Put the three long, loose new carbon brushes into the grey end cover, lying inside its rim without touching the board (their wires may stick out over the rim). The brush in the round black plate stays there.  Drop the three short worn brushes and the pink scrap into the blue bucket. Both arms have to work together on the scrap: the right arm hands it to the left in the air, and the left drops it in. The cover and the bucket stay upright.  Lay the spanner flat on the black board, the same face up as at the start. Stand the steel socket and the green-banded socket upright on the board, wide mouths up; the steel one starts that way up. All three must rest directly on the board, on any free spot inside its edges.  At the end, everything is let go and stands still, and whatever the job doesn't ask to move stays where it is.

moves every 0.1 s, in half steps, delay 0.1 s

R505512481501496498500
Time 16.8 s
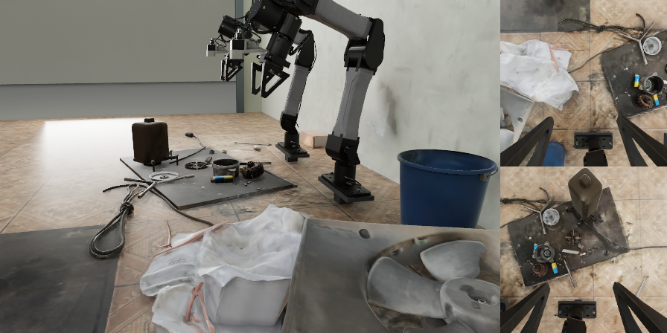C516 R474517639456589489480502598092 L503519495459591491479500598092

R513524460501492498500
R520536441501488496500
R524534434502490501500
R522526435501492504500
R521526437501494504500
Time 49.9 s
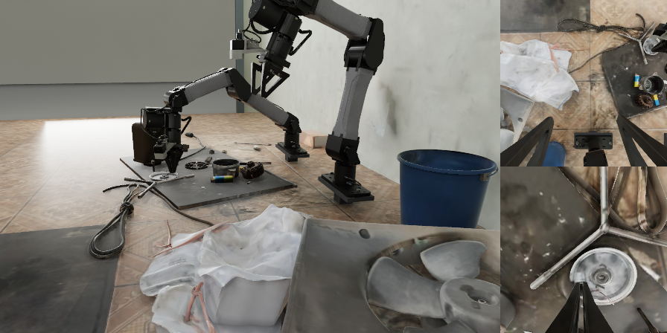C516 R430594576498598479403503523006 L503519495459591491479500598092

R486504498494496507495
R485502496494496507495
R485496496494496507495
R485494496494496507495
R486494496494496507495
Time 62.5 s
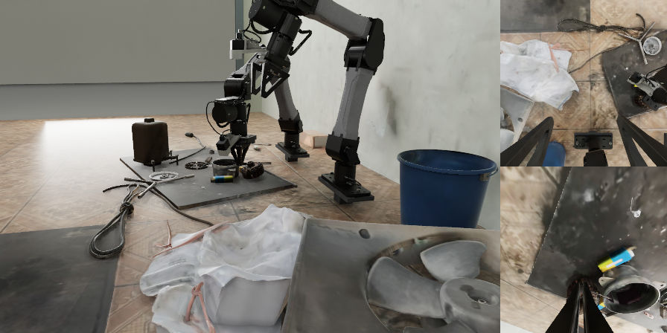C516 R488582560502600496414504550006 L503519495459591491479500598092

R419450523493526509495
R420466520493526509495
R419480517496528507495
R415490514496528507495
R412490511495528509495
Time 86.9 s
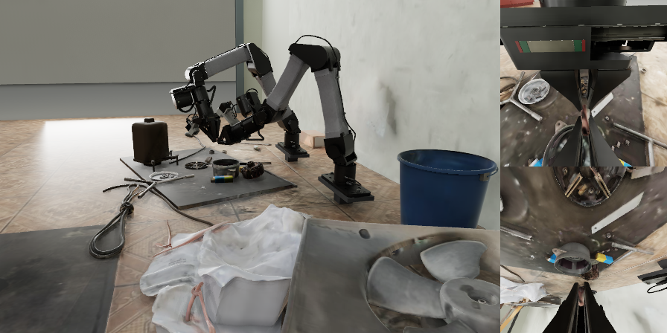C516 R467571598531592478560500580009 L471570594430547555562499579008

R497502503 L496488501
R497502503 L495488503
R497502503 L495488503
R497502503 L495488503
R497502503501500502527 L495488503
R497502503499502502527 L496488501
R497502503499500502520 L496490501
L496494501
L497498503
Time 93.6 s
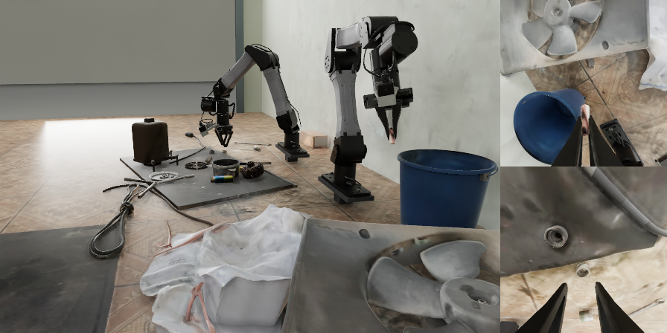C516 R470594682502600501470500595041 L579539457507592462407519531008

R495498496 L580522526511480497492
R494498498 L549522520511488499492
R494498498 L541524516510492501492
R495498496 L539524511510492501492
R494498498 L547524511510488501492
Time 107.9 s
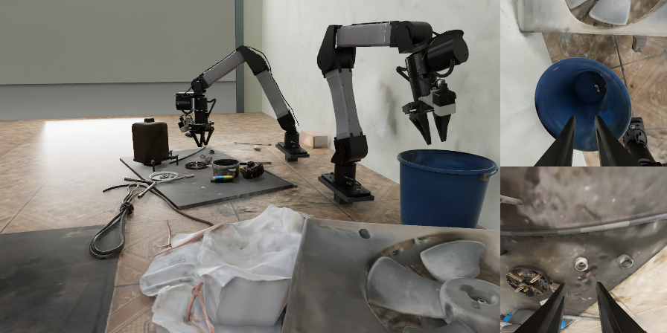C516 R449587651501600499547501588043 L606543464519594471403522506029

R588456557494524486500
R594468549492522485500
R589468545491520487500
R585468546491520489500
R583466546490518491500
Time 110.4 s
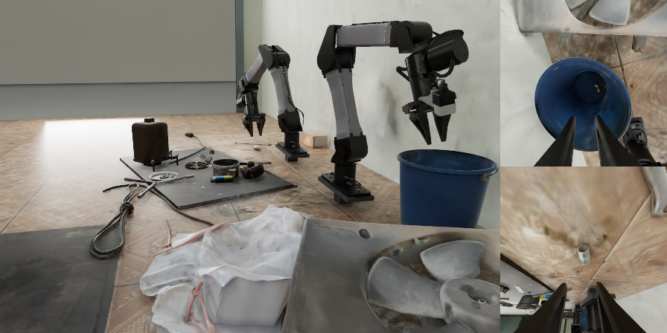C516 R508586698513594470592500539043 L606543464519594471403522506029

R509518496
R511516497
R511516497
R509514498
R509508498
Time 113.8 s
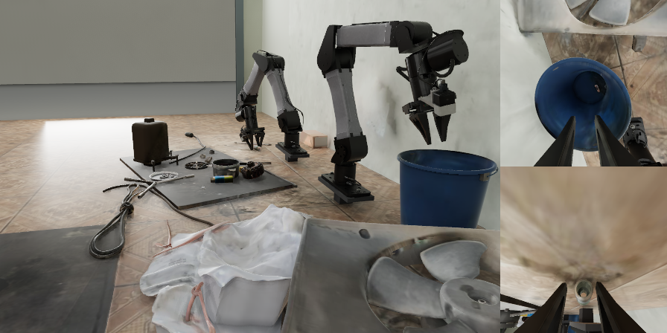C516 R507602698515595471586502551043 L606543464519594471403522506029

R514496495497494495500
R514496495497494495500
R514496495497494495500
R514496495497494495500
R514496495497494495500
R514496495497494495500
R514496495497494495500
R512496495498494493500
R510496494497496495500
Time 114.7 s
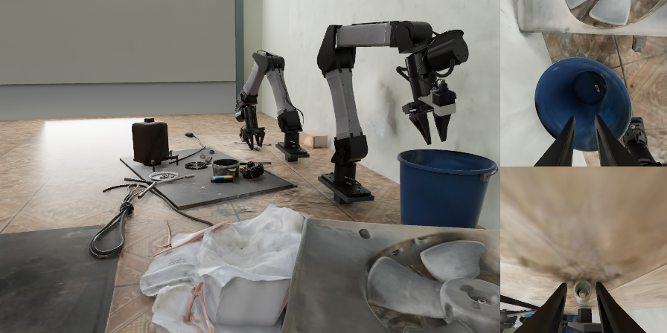C516 R508602698516595472585501552043 L606543464519594471403522506029

R508496494
R506496493
R506496493
R504496493
R504496493
R504496493
R504496493
R505496491
R504496493
R504496493497500497460
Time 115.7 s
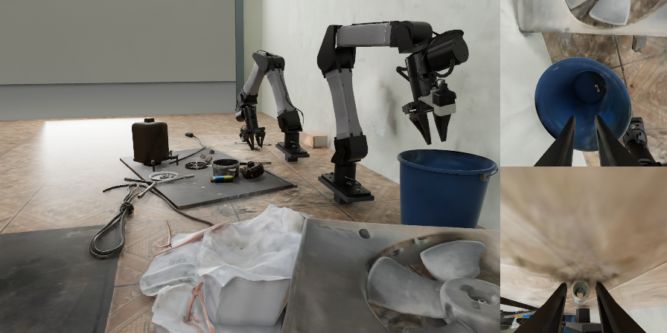C516 R508602699517595472584500553043 L606543464519594471403522506029

R504496493497502497460
R504496493497500497477
R504496493497502497477
R504496493497502497477
R504476493
R504458493
R504430493
R501406498
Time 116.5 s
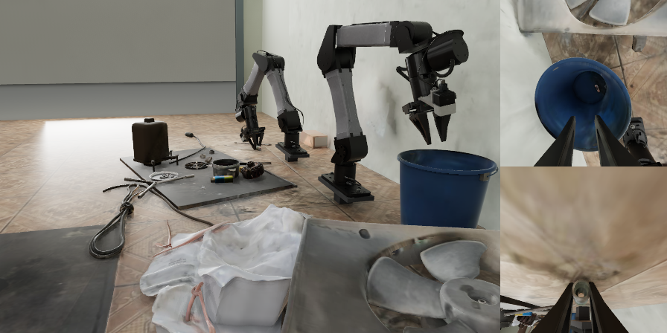C516 R509602697519594470584500554023 L606543464519594471403522506029

R495384505505500504490
R491376502509500507490
R483382485516500511490
R475392468523500515490
R465414455532500521490
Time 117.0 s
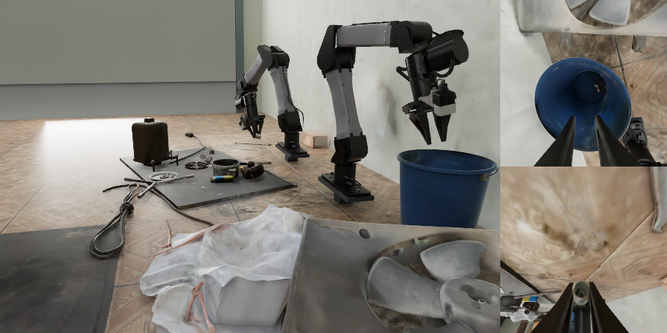C516 R507586698516596475584500555023 L606543464519594471403522506029

R462436444536502527490
R457462447540504530490
R442478463546506536490
R432484475551508541490
R428484484554508544490
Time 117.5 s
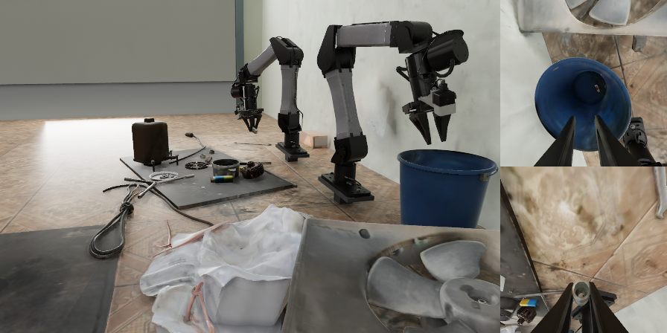C516 R503578684506600495580498560023 L606543464519594471403522506029

R424480490555510548490
R419476492557510551490
R417474492556512553490
R415470493556512555490
R415466493555514557490
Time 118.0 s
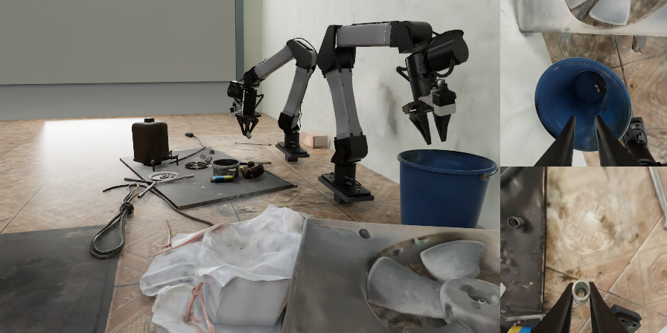C516 R495580673489597521576495564023 L606543464519594471403522506029

R412462495556514559490
R411456492555516563490
R409452492552516566490
R410446490551516570490
R411446486549516571490
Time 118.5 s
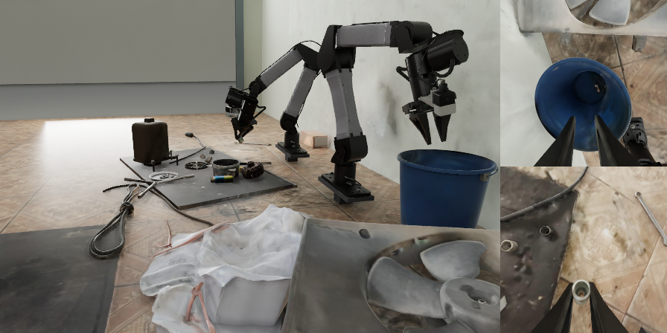C516 R486581664470583546573489567023 L606543464519594471403522506029

R412450480547516571490
R415454477545514570490
R416462475542514574490
R419470471540512575490
R429490478528512570490
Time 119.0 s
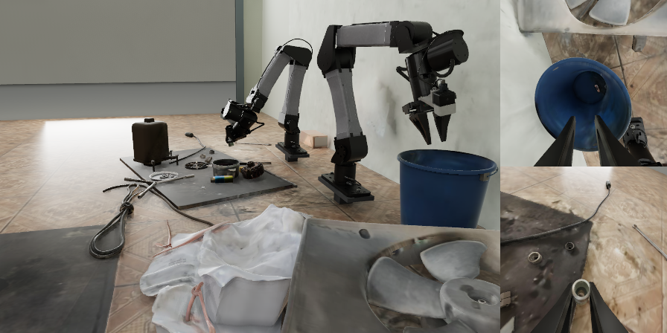C516 R476584657452558566572484567023 L606543464519594471403522506029

R438496483517512565490
R449482490506512560490
R455480492500510552490
R462480494498508545490
R472490496498508537490
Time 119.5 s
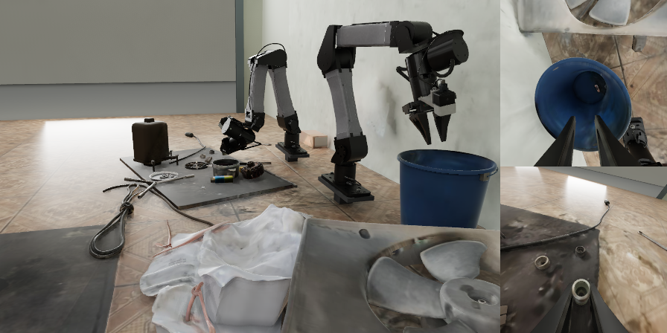C516 R470591655444541572575488565023 L606543464519594471403522506029

R478492496498506531490
R478484496496506528490
R481490495496504524490
R483494495495502519490
R485500494495502517490
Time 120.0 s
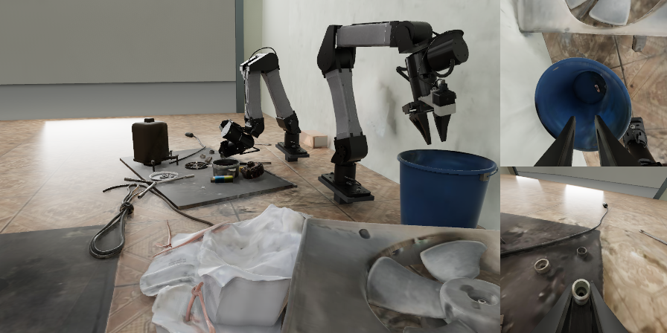C516 R469593655443535574578493563023 L606543464519594471403522506029

R486506492494500515490
R488512492492498512490
R488512491492498508490
R488512491491496504490
R489512489491494502490
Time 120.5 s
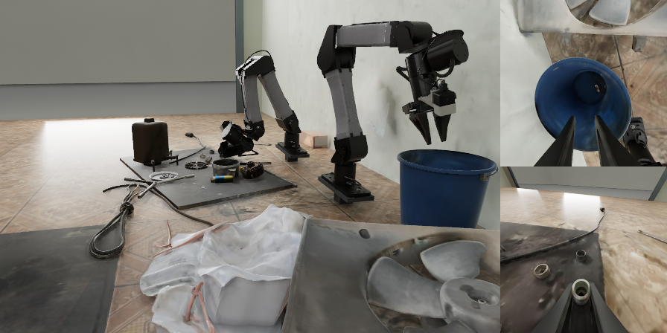C516 R468593656443530577580497560023 L606543464519594471403522506029

R489512489491494502490
R489514489491494502490
R489514489491494502490
R489514489492494500490
R489514489490492499490
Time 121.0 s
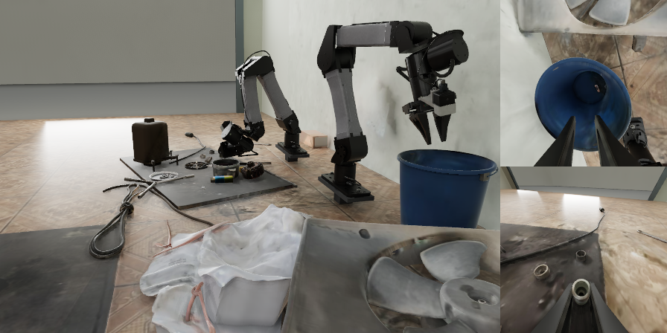C516 R468593656443529577580498560023 L606543464519594471403522506029

R489514487490492499490
R489514487490492499490
R491512487490492499490
R491512489490494499490
R491514489490494499490
R489512489490494499490
R489514487490492499490
R489516487490492499490
R489518487490492499490
R489518487490492499490
R491518487490494497490
R491518487490492497490
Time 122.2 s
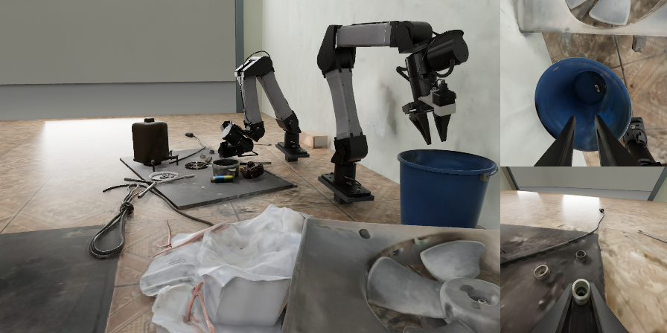C516 R468593656443529577580498560023 L606543464519594471403522506029

R489518487490492497530
R489518487490492497530
R491516489492494500524
R488502491493496504500
R488496492494498507500
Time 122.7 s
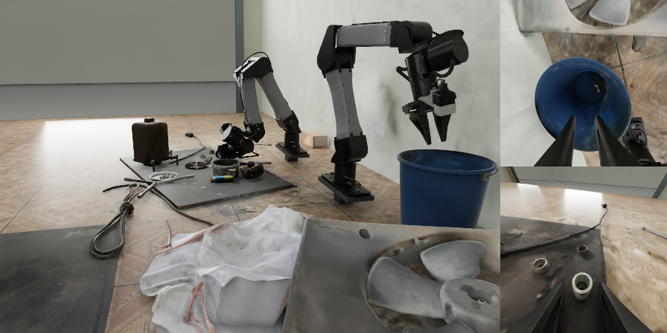C516 R469596655443533575578496562051 L606543464519594471403522506029

R488494492494498507500
R489470493494500507500
R489446495496500507500
R485416494495500511500
R485400494492500512500
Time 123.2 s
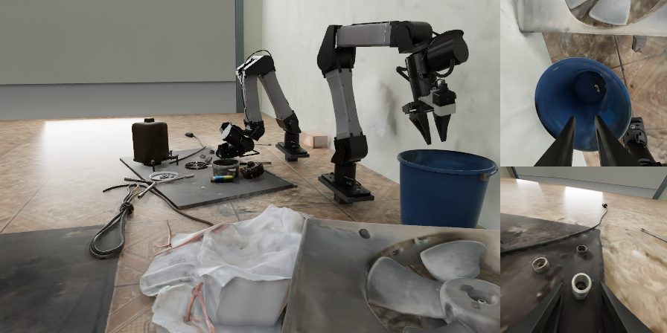C516 R469594655443534575578495562051 L606543464519594471403522506029

R500410515491496504500
R512426532487492494500
R524452556483486485500
R528472566479480478500
R526490563476474475490
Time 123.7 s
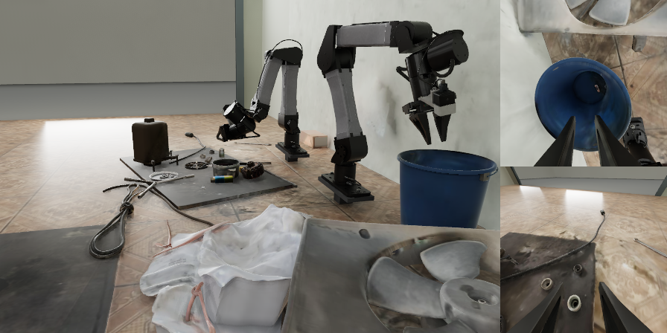C516 R471578662442539572578500563051 L606543464519594471403522506029

R520496555473468476490
R517502550473462476495
R514506545473458476500
R511504542473456476500
R506498539474454480500
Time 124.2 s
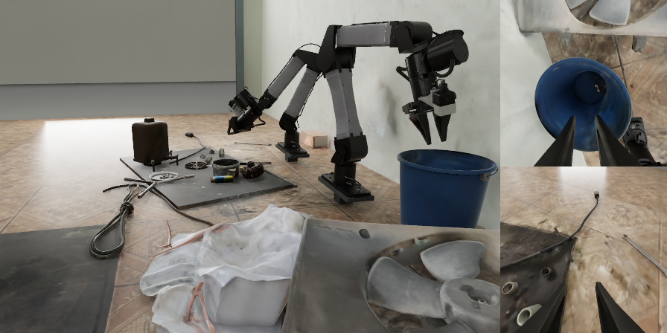C516 R481579680448560561574497567042 L606543464519594471403522506029

R492478543477454487500
R484462550479454492500
R485462554481454493500
R490468558482454491500
R496470559484456489500
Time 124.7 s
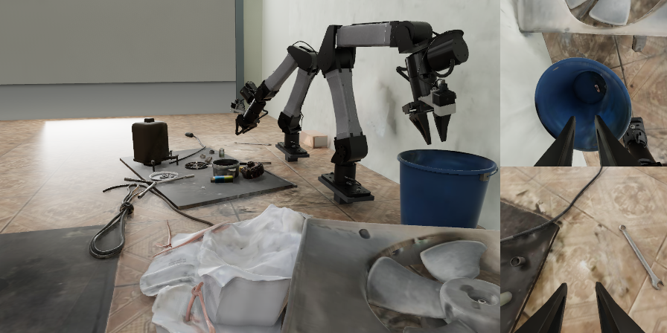C516 R488582694455580540564497577042 L606543464519594471403522506029

R498470562487458488500
R500468566489460489500
R506472570489462487500
R511474572490464485500
R515476573490466485500
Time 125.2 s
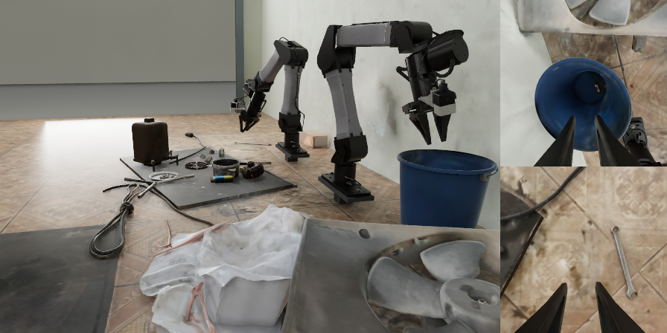C516 R493581709464591522550499587042 L606543464519594471403522506029

R518480571490468483500
R520482572490470483500
R522494570491470481500
R528506570492472477500
R522504548496480484500
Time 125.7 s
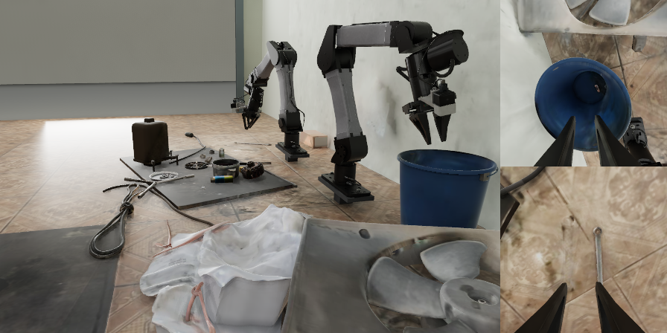C516 R498582725475597508535501594042 L606543464519594471403522506029

R518516532499486489500
R513522522500490494500
R506528531502492494500
R502516532504496499500
R498508531508498502500
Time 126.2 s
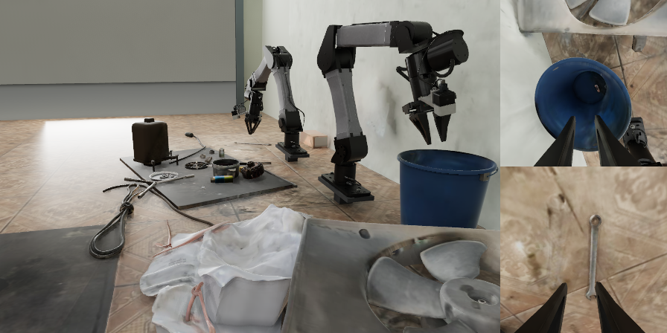C516 R502589727485599500527504596042 L606543464519594471403522506029

R493502531511500505500
R491508533511500505500
R492512531511500507500
R492514531511500507500
R490514528512502508500
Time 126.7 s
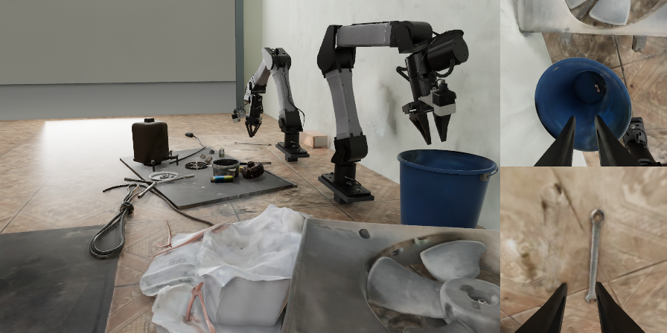C516 R503592728487599499525504597042 L606543464519594471403522506029

R491516525511502507500
R492518523509502507500
R492512523509502507500
R492506523509502507500
R492500523511502507500
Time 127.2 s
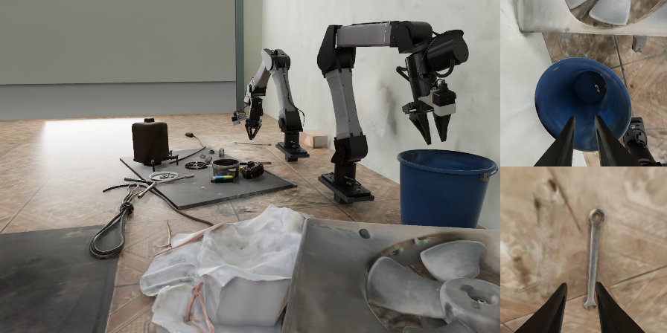C516 R502595728486599500525504597042 L606543464519594471403522506029

R492498523509502507500
R494498521509502507500
R494496523509502507500
R492496523509502507500
R492496523509502507500
R492496523509502507500
R492496523509502507500
R491496525509502507500
R491496525511502507500
R491496525511502507500
R496504530511504505507
R501512535509506505507
R501520534509506505500
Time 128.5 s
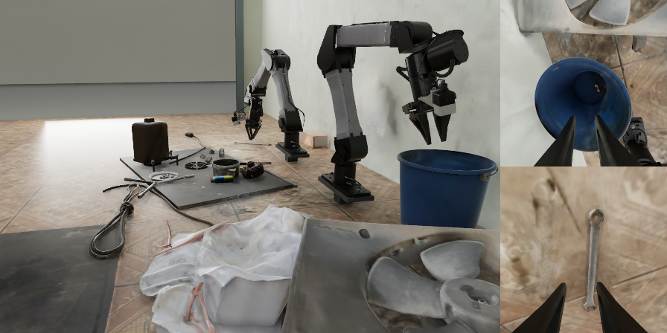C516 R502596729486599500525503597047 L606543464519594471403522506029

R500522531509504505500
R494520529511504505500
R491518526511502507500
R491520525511502507500
R491518525509502507500
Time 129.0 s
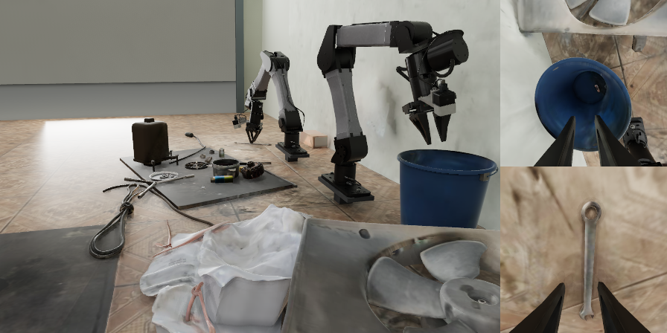C516 R503601730487599501527503596048 L606543464519594471403522506029

R492518523509502507500
R491516525509502507500
R492512523511502507500
R492512523509502507500
R492510523511502507500
R492510523509502507500
R492512523509502507500
R492510523511502507500
R492510523509502507500
R492510523509502507500
R492510523511502507500
R492510523509502507500
R492510523509502507500
R492510523509502507500
R492510523509502507500
R492510523511502507500
R492510523511502507460
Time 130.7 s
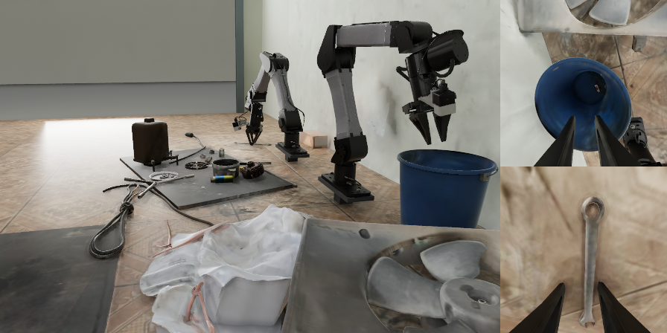C516 R504603730487599500527503596048 L606543464519594471403522506029

R492512523509502507460
R491510516507502506471
R493510511505502505487
R493510511504502507487
R493510509503502505487
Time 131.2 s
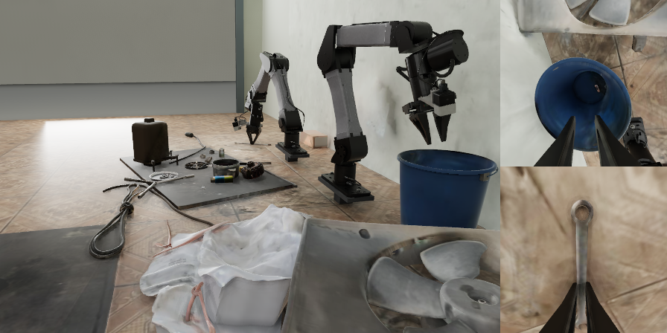C516 R503603732487599503527500596013 L606543464519594471403522506029

R493510509503502505490
R493510509503502505490
R493510509503502505490
R493510511502502507490
R493510511502502507490
R493510511502502507490
R493510511505502505490
R493510511504502507490
R493510511503502505490
R493510509503502505490
R493510509503502505490
R493510511502502507490
R493510511502502507490
R493490511503502505490
R493470511502502507490
R493444511504502507490
R493418511504502507490
R485394508504500507490
R472374511510498509490
R449382503514494510490
R434400484512490509490
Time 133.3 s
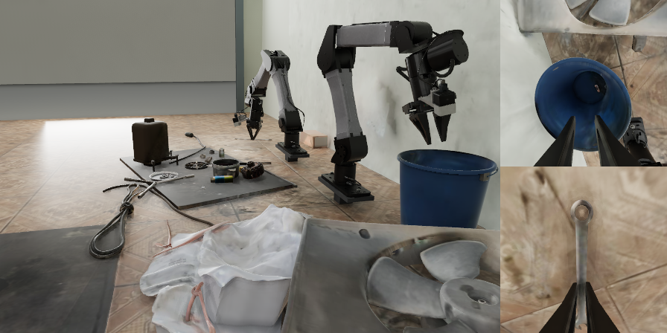C516 R504597730488599500527504596013 L606543464519594471403522506029

R420428468508486508490
R416442465508486508490
R417448469509488511490
R418448473511490511490
R416448473511490511490
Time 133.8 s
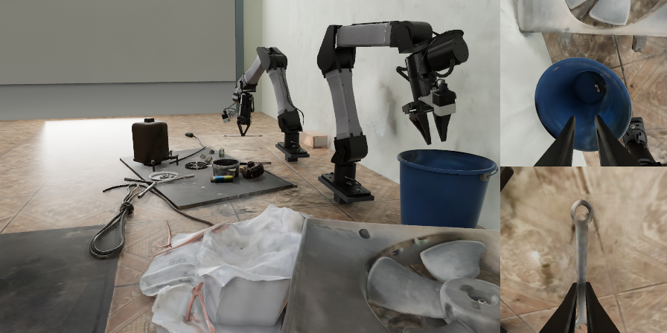C516 R490590721489599498512504599013 L606543464519594471403522506029

R415450470511490513490
R415450470511490513490
R412450474511490513490
R409448475511492513490
R407450475510492515490
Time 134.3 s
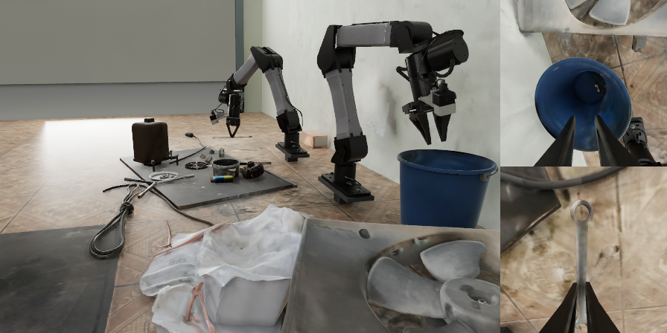C516 R476589710489599496500504600013 L606543464519594471403522506029

R408458471508490515490
R413466468505490512490
R411470467504490509490
R410478467502490509490
R413484464502490509490
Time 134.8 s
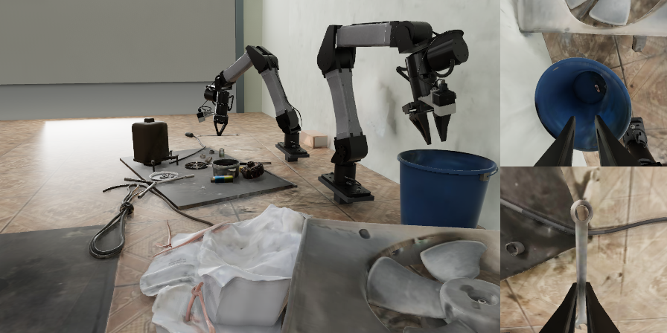C516 R461586702486599498487501599013 L606543464519594471403522506029

R416484460500490508490
R416480460500490508490
R411478461502490509490
R412480459502490509490
R414482458500490508490
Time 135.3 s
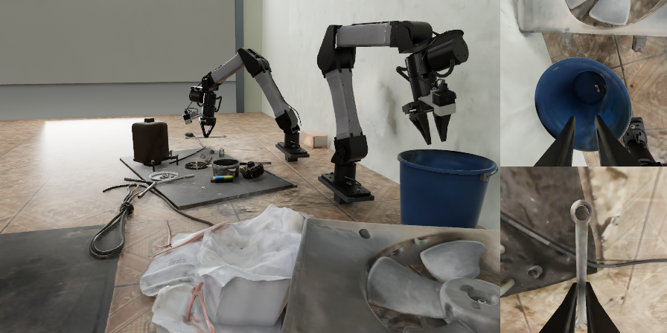C516 R447586692486599496476500597013 L606543464519594471403522506029

R414482458500490506490
R414482458498488506490
R415480456498488508490
R418482452498488508490
R420482451498488506490
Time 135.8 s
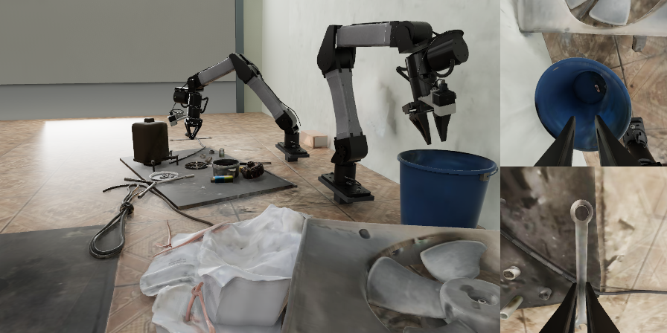C516 R431586683486599495464500593013 L606543464519594471403522506029

R421484449496488505490
R421488449496488505490
R425494448496488505490
R435512451495488503490
R445522458495490503490
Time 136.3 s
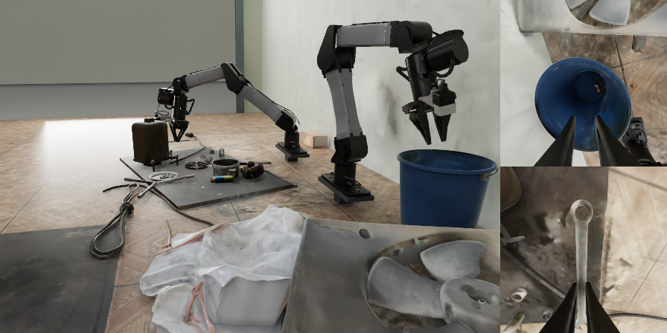C516 R416587674486599494454499589013 L606543464519594471403522506029

R465518470495494503490
R482520481495496503490
R486516490496500505490
R483516495496500507490
R479520494497500510490
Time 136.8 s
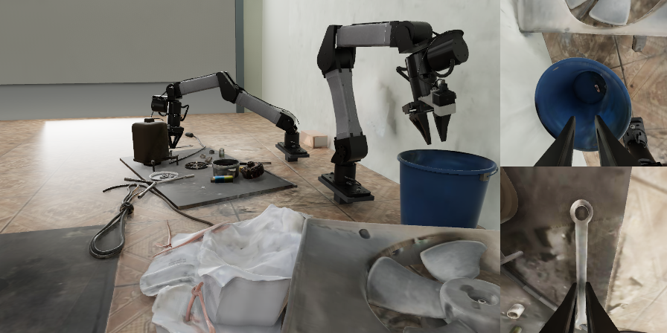C516 R413594669490599493451502587013 L606543464519594471403522506029

R474512497497500512490
R474514497498500514490
R469510498498500516490
R469510498498500514490
R465500499498500516490
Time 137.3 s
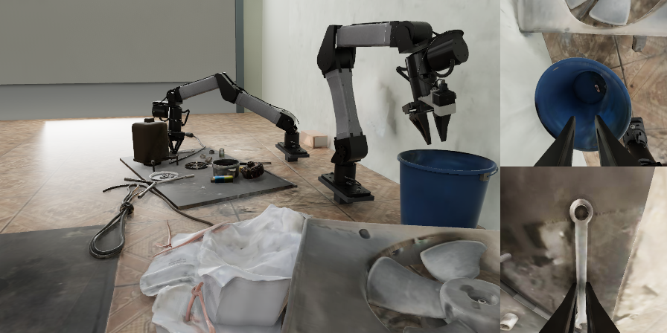C516 R414599669492599492451503587013 L606543464519594471403522506029

R469504498498500514490
R471506498498500514490
R474504497499500512490
R474504497497500512490
R474504497497500512490
R474504497499500512490
R474504497499500512490
R474504497497500512490
R474504497497500512490
R474504497499500512490
R474504497497500512490
R474504497497500512490
R474504497499500512490
R474504497499500512490
R474504497497500512490
R476504498497500512516
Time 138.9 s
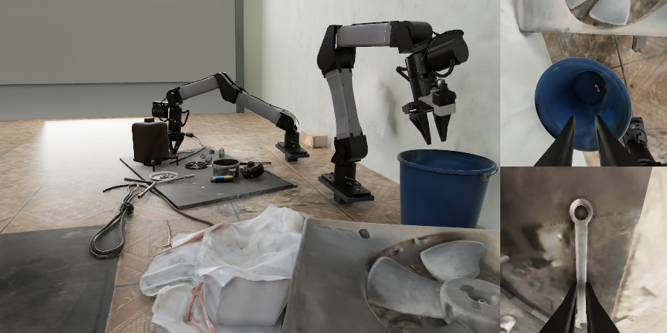C516 R414600669491599492451502587013 L606543464519594471403522506029

R474504497497500512516
R476504498499500512513
R476504498499500512500
R476504498499500512500
R476504498497500512500
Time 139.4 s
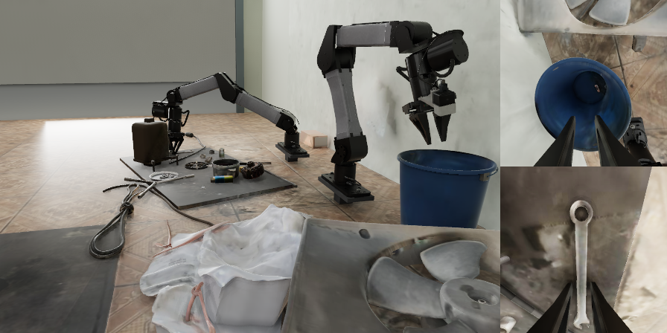C516 R413600669490599492451502587028 L606543464519594471403522506029

R476504498497500512500
R476504498499500512500
R476504498499500512500
R476504498497500512500
R476504498497500510500
R476504498497500510500
R476504498497500512500
R476504498499500512500
R476504498497500510500
R476504498497500510500
R476504498497500512500
R476504498499500512500
R476504498497500510500
R476484498497500510500 L476498496499504504500
R476462498497500510500 L453498491498508506500
R473436499499500512500 L427496488497510510500
